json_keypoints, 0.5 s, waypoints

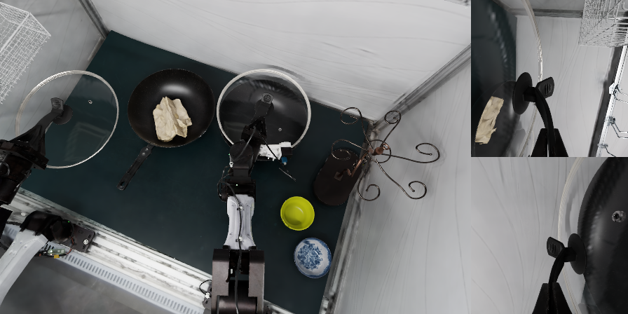R 519 -180 213, 99 0 -16, -16 1 -99, 5. L 247 345 293, 97 18 -16, 15 7 99, 5. Camera 174 -233 939, 28 11 -95, 36 -93 0
{"right": {"points": [400.7, -179.9, 232.3, 521.1, -180.6, 225.4, 517.1, -180.4, 200.6]}, "left": {"points": [130.3, 323.9, 311.6, 248.7, 346.3, 305.1, 245.0, 344.5, 280.4]}}

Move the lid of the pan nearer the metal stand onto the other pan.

{"right": {"points": [383.9, -111.2, 237.6, 504.3, -111.8, 232.9, 501.8, -111.4, 213.1]}, "left": {"points": [131.3, 325.2, 318.2, 249.7, 346.8, 314.7, 247.7, 345.5, 294.8]}}
